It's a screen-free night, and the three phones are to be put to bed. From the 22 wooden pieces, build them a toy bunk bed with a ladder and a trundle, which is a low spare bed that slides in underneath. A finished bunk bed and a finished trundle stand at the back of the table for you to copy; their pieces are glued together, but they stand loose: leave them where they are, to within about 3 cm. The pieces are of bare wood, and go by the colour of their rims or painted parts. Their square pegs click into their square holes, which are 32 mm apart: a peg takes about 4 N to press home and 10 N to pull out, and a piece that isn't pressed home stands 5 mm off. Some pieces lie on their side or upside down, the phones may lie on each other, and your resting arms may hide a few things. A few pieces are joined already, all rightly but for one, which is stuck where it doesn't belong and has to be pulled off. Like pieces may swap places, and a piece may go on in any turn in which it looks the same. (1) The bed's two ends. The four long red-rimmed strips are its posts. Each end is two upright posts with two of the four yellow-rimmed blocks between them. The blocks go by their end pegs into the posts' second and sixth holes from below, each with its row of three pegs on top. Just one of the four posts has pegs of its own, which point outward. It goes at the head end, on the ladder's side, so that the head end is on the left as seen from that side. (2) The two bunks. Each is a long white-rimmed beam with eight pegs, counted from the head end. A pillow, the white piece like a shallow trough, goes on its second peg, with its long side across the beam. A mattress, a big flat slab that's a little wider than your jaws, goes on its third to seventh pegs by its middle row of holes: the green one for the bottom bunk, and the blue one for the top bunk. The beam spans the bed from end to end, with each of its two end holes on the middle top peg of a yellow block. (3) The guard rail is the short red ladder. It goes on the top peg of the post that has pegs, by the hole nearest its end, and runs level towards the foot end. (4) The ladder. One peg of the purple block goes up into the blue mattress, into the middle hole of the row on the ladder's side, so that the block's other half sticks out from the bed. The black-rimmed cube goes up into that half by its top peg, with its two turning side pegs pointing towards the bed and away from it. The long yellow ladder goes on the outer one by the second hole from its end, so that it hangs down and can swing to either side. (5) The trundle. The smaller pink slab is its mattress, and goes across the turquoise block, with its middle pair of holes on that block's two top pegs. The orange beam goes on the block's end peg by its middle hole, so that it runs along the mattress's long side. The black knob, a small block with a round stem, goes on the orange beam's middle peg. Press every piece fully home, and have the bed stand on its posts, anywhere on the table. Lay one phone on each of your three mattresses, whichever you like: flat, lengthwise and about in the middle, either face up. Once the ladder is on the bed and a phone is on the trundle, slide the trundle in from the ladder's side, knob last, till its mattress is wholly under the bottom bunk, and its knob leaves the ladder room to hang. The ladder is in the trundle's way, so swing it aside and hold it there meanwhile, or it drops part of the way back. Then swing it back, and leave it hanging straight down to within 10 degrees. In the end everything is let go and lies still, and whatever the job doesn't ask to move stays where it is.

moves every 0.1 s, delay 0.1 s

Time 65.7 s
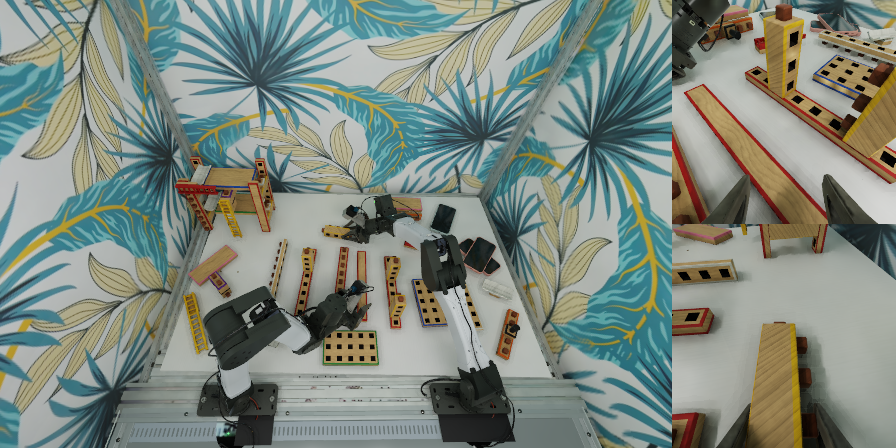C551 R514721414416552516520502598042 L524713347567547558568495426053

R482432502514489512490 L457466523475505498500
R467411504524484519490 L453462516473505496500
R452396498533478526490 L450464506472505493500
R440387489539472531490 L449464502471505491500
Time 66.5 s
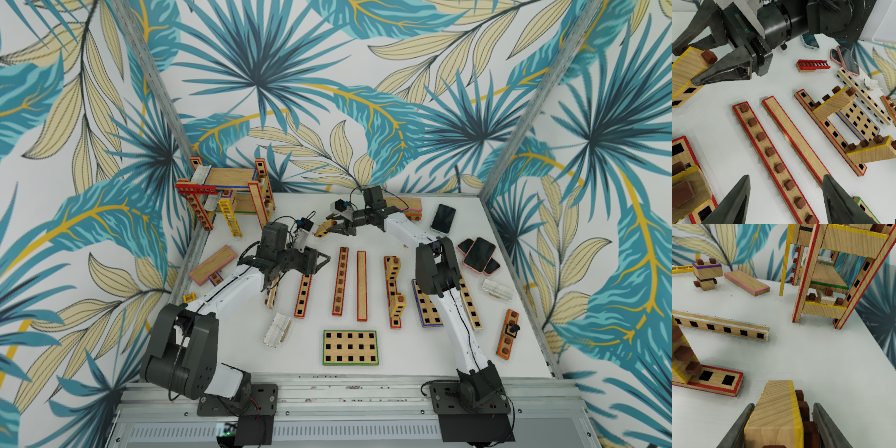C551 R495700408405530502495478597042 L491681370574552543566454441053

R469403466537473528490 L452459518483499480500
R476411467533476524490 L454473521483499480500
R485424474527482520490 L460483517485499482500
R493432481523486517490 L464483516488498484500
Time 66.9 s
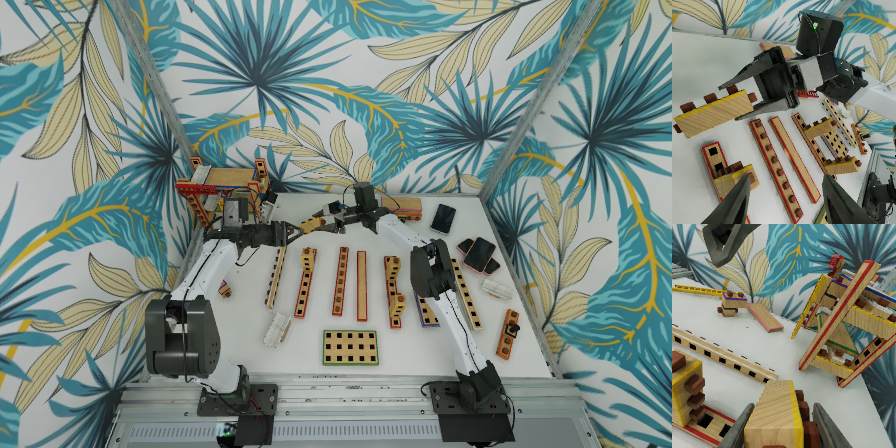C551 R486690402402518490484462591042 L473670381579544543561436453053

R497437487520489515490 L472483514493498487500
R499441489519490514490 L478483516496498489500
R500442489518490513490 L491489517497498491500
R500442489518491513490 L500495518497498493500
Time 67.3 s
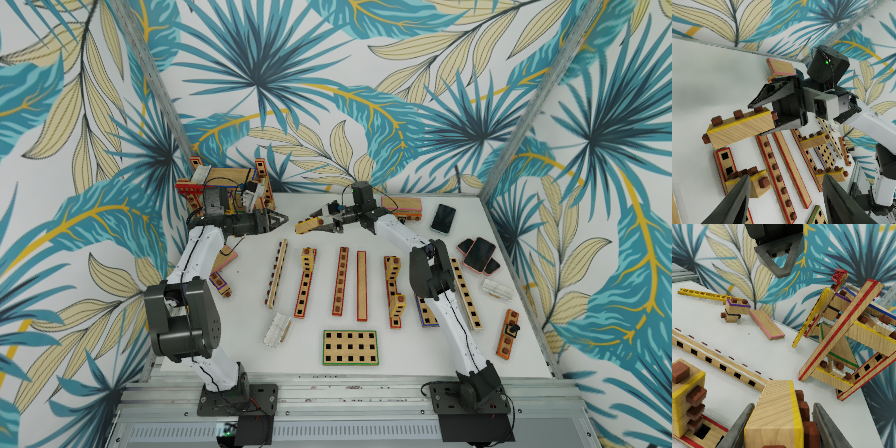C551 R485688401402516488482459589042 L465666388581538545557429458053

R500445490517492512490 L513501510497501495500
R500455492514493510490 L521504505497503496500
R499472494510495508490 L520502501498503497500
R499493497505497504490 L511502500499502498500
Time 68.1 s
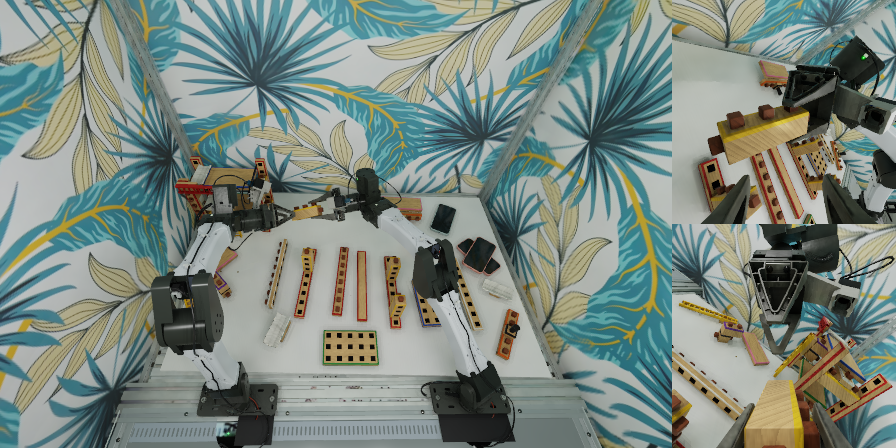C551 R485670398402506482482440578042 L471666390583536542553427458053

R498516502496501498490 L498506499
R499512502496501498490 L500504499
R498509502497501498490 L500502500
R498509503497501498490 L499501500
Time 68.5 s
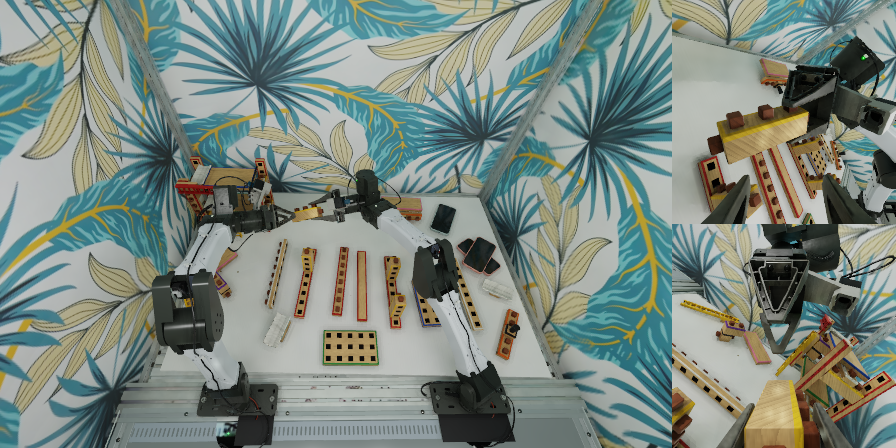C551 R485672398402506482482441579042 L471668390583536542553426459053

R499509503497501498490 L500500500
R499507502
R500502502
R500496501
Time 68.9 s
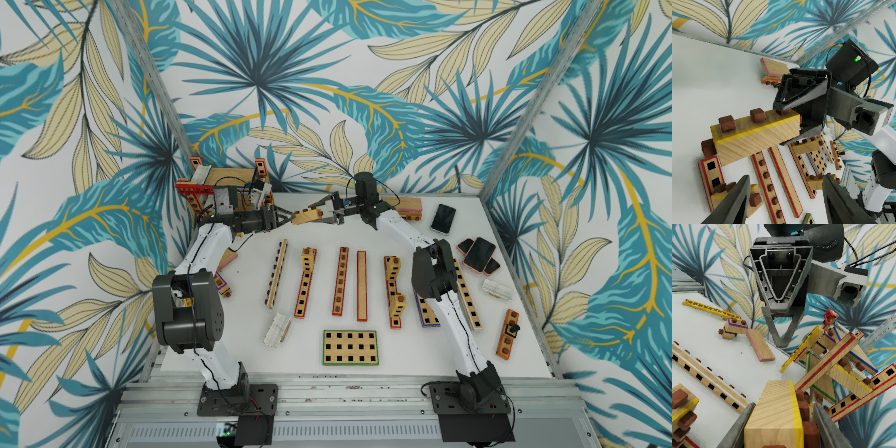C551 R485675399402508483481445581042 L471668390583537542553426460053

R500495501
R500496501
R500497500
hold
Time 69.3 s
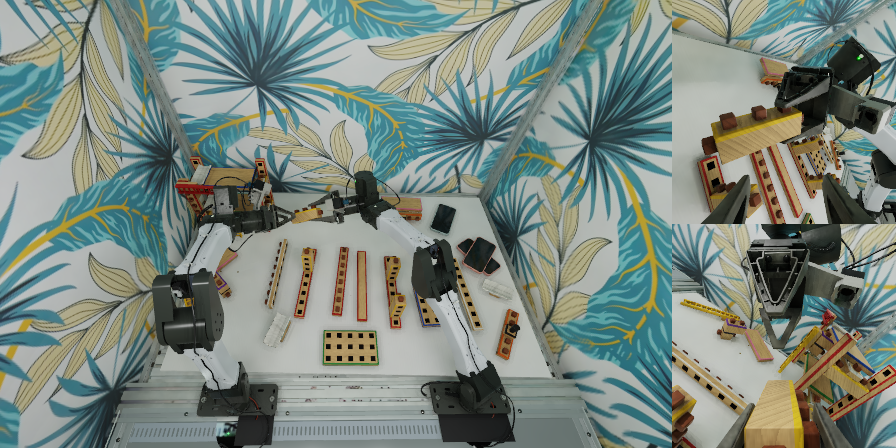C551 R485674399402508483482444580042 L471668390583536542553425459053

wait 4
L501493503506507491500
L503486506511513483500
L501493509511515480500
L500500509509514481500
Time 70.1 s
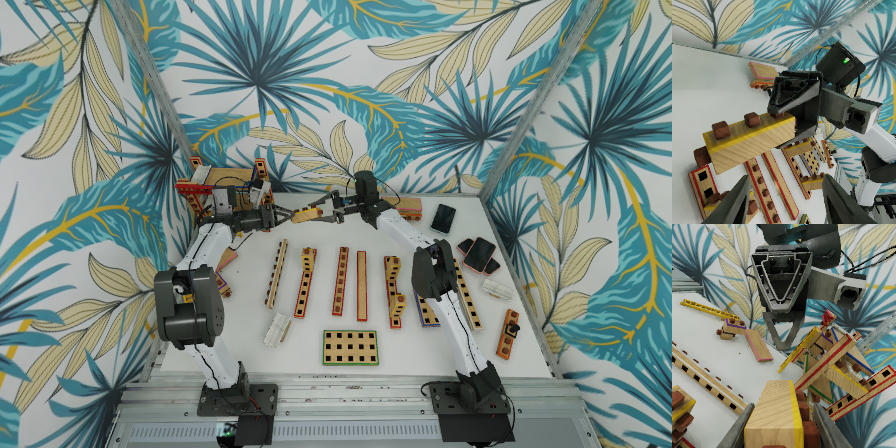C551 R485674399402508483482444580042 L471667392590524537540422452053

L501502506504512483500
L502500504501511485500
L501497502504509489500
L500497502508508492500
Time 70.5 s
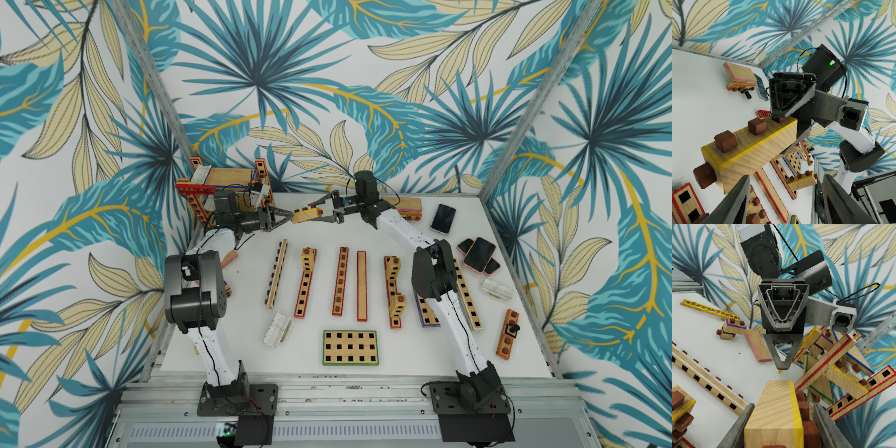C551 R485674399402508483482444580042 L472672394596509527522416450053

L500497500506506494500
L500496500503504494500
L500494499503503495500
L500494498504502496500
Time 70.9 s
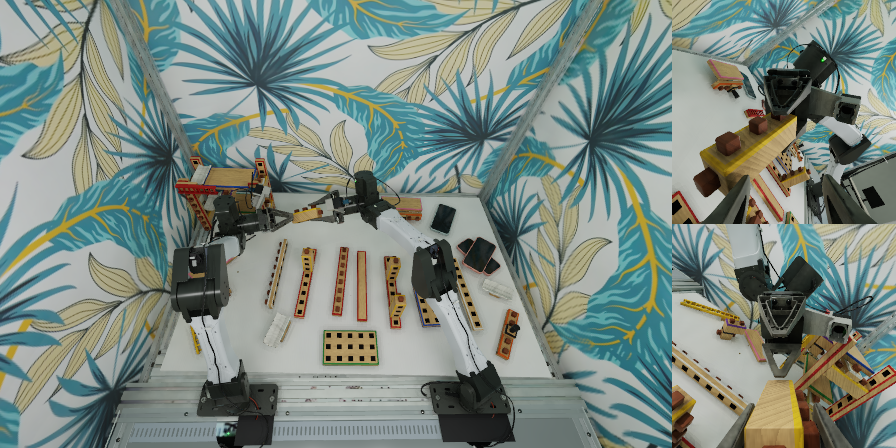C551 R485674399402508483482444580042 L472674394598502521513416448053

L500499501504501497500
L500505503504500497500
L500503505503500497500
L501499506503499498500
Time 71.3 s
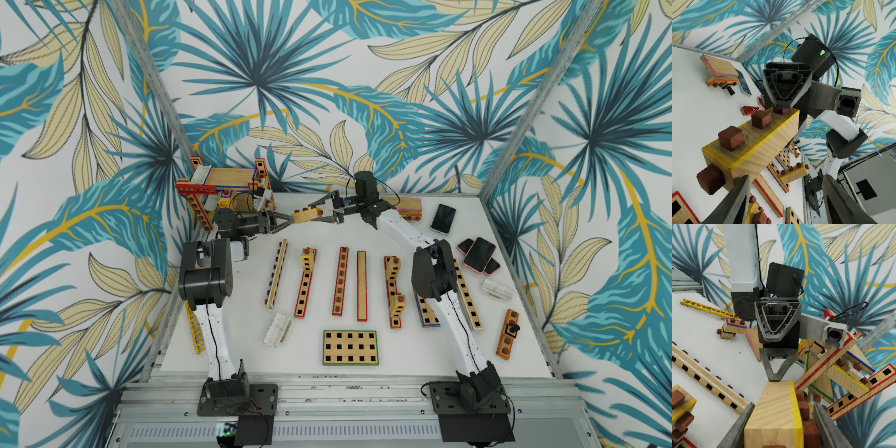C551 R485675399402509484482445582042 L472677394598499518509416446053

R501495498 L502496506502499498500
R501493498502499502490 L502494506502498498500
R501493498502499502490 L502494507502498498500
R501494498 L502495506
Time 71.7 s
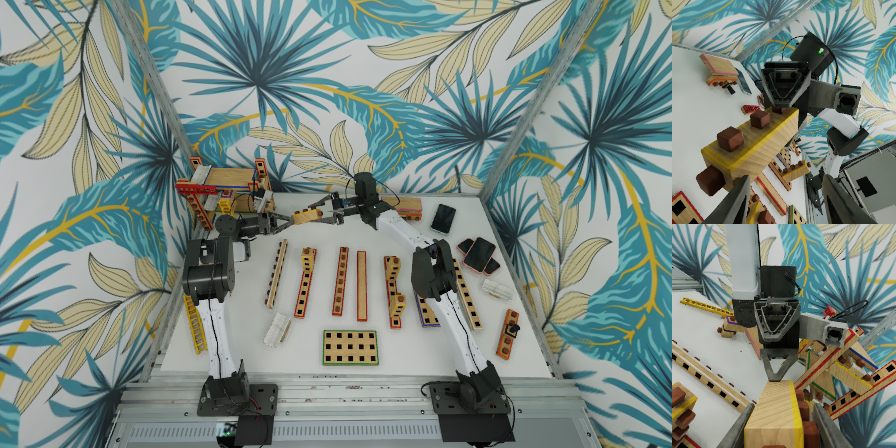C551 R485676399402508483482444581042 L472678394599499517509417446053

R501493499 L502495507
R501493499 L501495507
R501493499 L501495507
R501494499 L501496507
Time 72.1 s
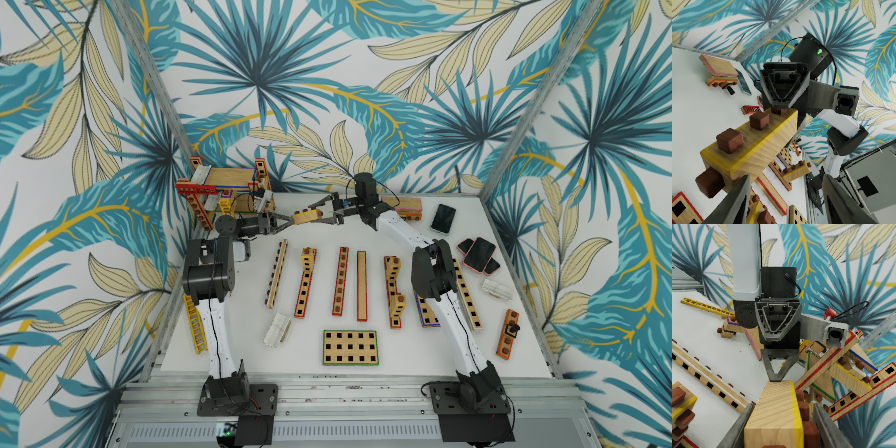C551 R485676399402507483482444581042 L472677394599499517509417445053

R501495499 L500497506
R501495499 L500498505
R501494499 L500498504
R500494500 L501499502
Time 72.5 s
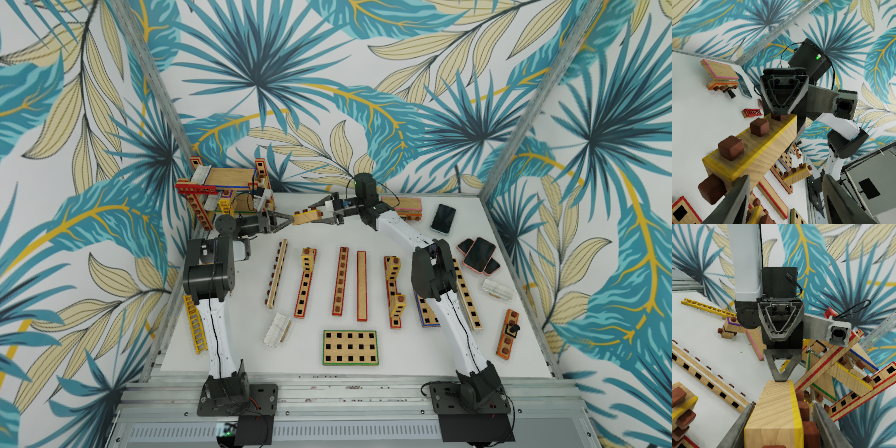C551 R485676399402507483481445581042 L472676395598498519509417444053

R500494500
R500494500
R500494500
R500494500
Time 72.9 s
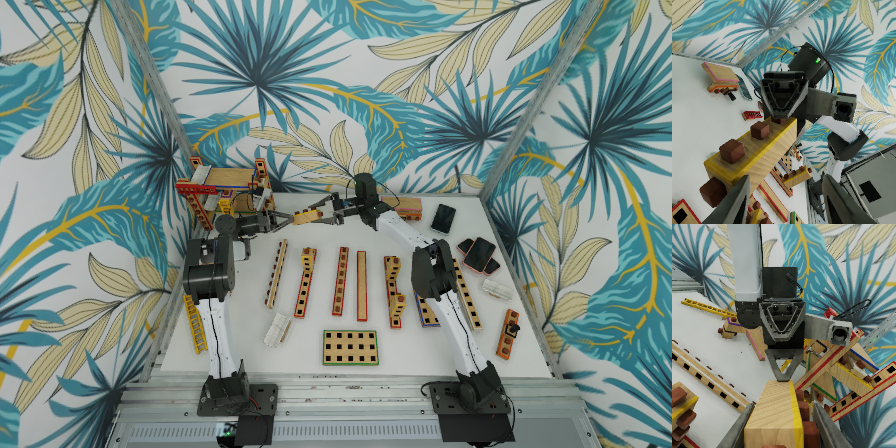C551 R485676399402507483481445581042 L472676396598497520509417445053

R500494500 L499492502500500501500
R500494500 L497484503501500502500
R500493499 L500459498508500503500
R500492498 L503434492516499504500
R488504498490507492490 L497416484525495506500
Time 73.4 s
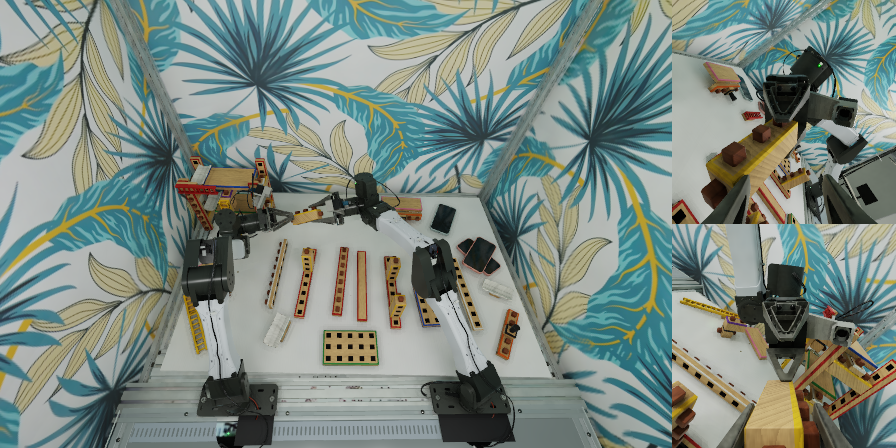C551 R485674399402507482481444581042 L472672397598498521510417445053

R476519501478517482490 L491408479530491507500
R465531490471521474490 L479428473528485509500
R461537479469522471490 L470453470522481509500
R468541469471522469490 L461489468516477512500
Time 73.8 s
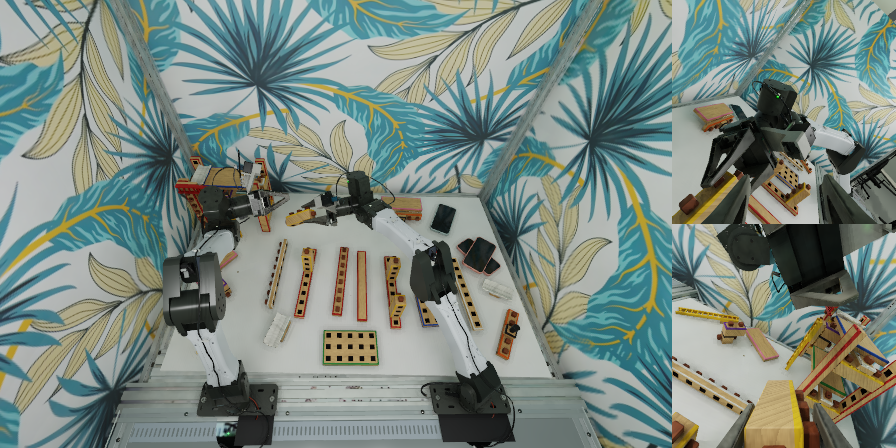C551 R476674393402520490483463591042 L469643390595496531523438424053

R477542466474522467490 L460511466513475515500
R490547464476523465490 L466533460510477520500
R498553464478523463490 L471544454509479524500
R509558459481523460490 L478557446507483528500
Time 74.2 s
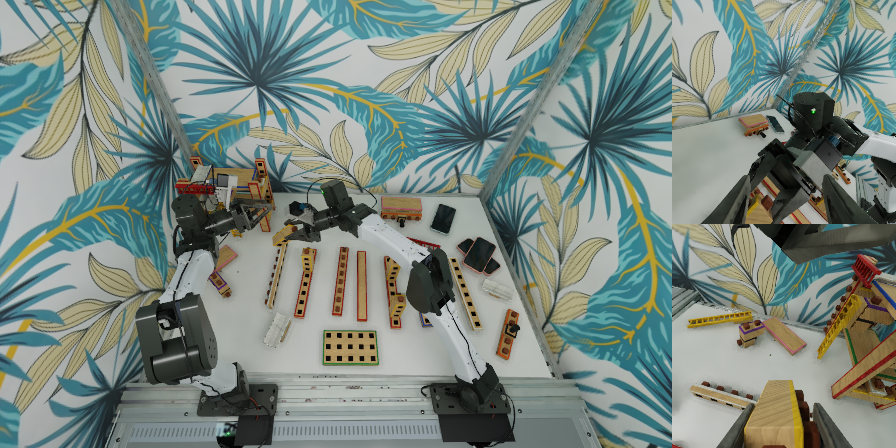C551 R467677378410543498491486599042 L457648379583505556551452429053

R516558456484522459490 L483566441504487530500
R523552452488520461490 L489569436502492531500
R526543451492517463490 L494569433501496531500
R528537459496514468490 L499567431500501530500
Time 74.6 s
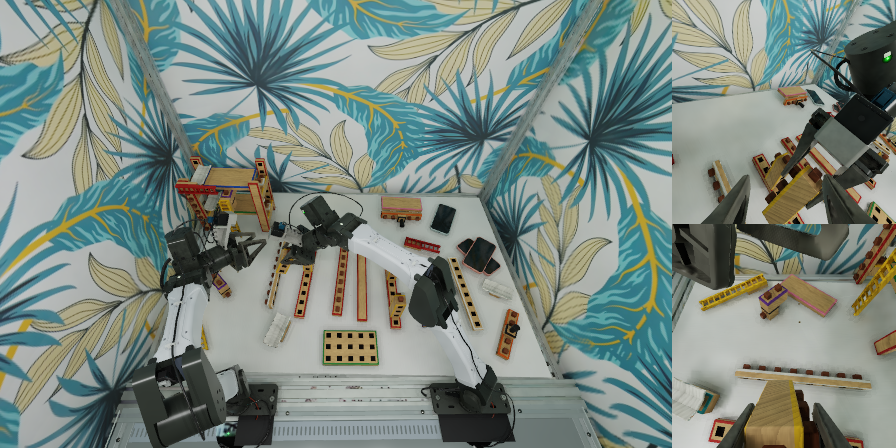C551 R468684359428570502503500600042 L452667362568527568573472437053

R527532467498511473490 L503565430498504528500
R525533480499509479490 L507562431497507525500
R522533489500508483490 L511560431495509522500
R515535496501506487490 L514553436495510517500
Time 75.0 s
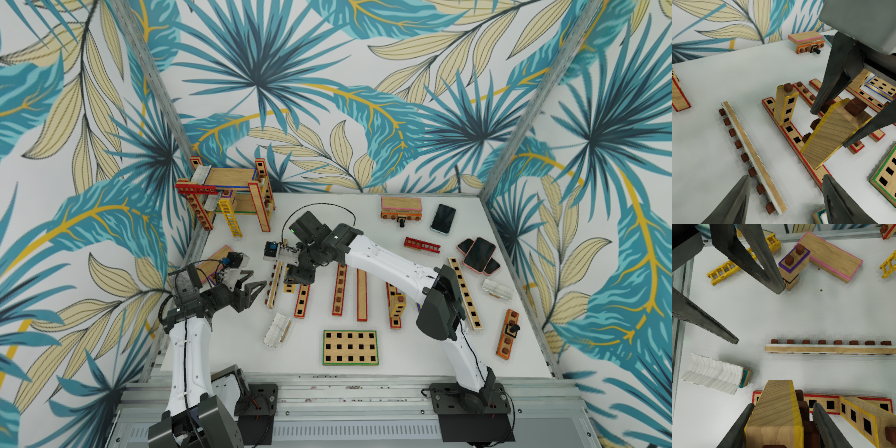C551 R472685348441581505508500600042 L452686342559548565577492437053

R509534499502505490490 L515547441496510514500
R509541500501503490490 L514535455497508509500
R511547500500503490490 L512525466499507505500
R511541502500503492490 L509513480501505501500
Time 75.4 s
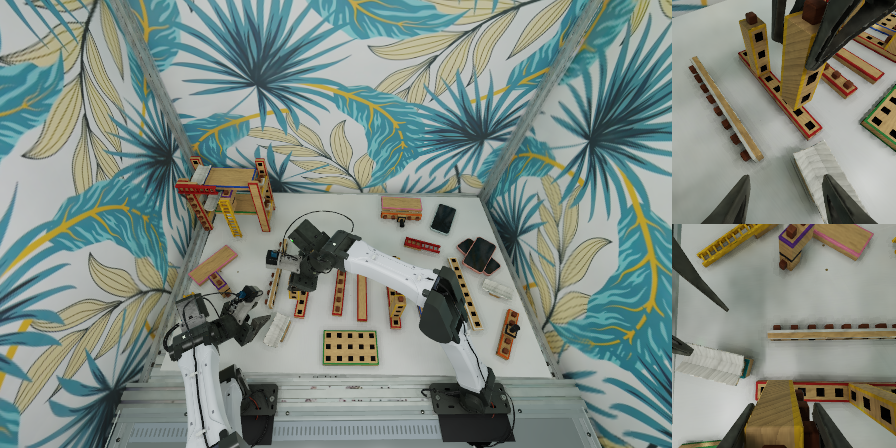C551 R474692346447584505510500599042 L454697327555559560573502431053

R508531504500502494490 L507507489501503498500
R505519506501502496490 L507502494502502497500
R503514507502502497490 L506499497502501496500
R504514506502502496490 L506499497503501496500
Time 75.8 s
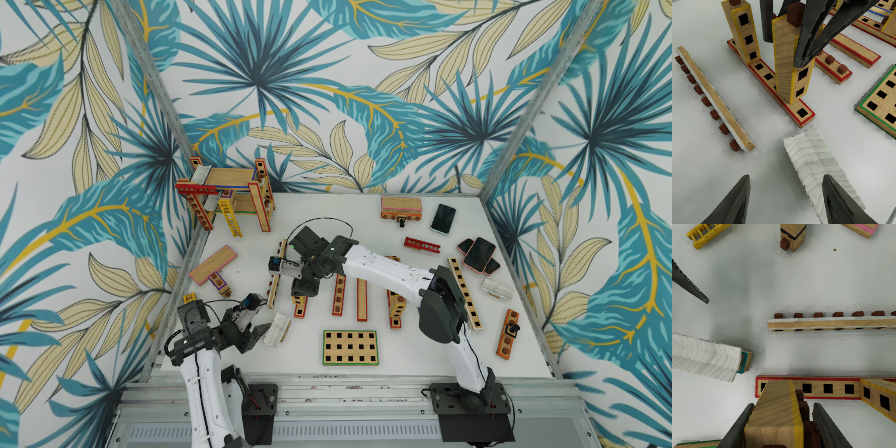C551 R475696346449586504511501599042 L454699325554561558572502430053

R504515506502502496490 L506499497502501496500
R504515505501502496490 L506498498502501496500
R504514503500501497490 L505496499502501496500
R504513502499501497490 L504496500502501497500
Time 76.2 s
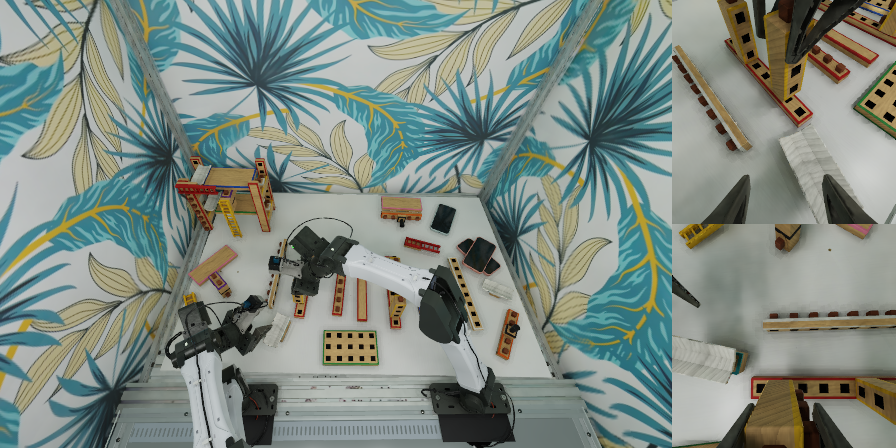C551 R476697347450586507512499599042 L455700325555560558571502430053

R503511501 L502497500
R501508501
R501507501
R501507500
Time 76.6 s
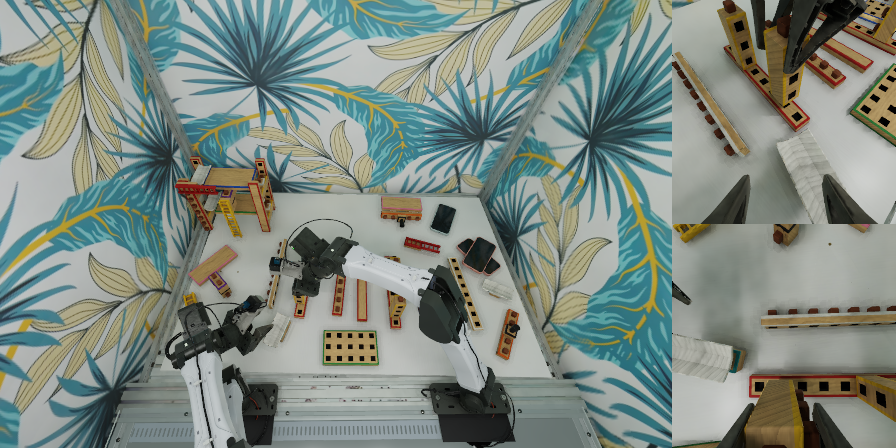C551 R476698347450587507512499599042 L456699325557558559571501430053

R500507500
R500507499
R500506499
R500504499
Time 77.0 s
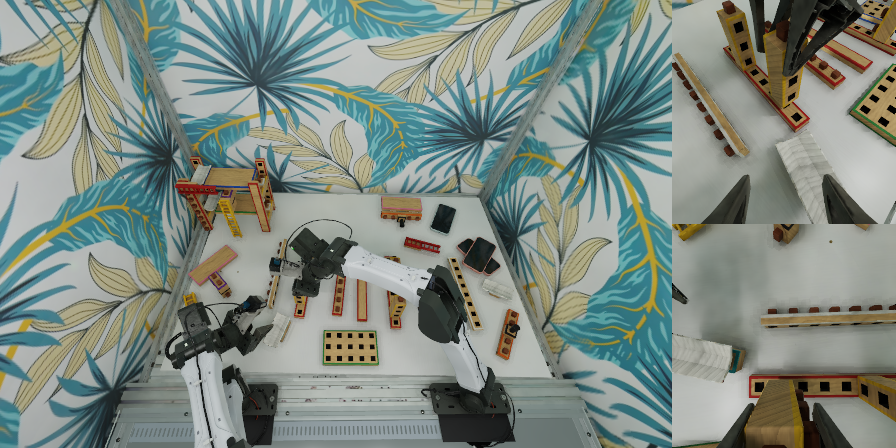C551 R476699347451587506512500599042 L456699325557558559571502429053

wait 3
R500502501
R500505502
R500505501
R499504500
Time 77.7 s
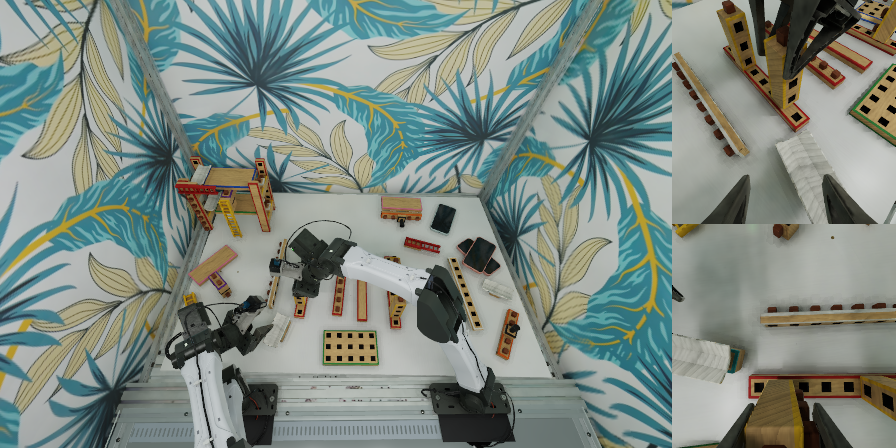C551 R476700347452587506512500599042 L456699325557558558571501429053

R499502500
hold
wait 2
R499501501
R499502502
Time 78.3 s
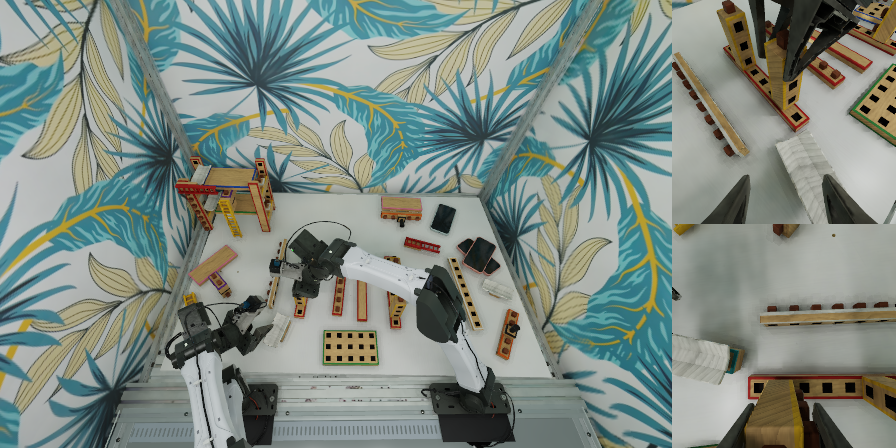C551 R476700347452587506512500599042 L456699325557558558571501429053

R500502501
hold
hold
hold
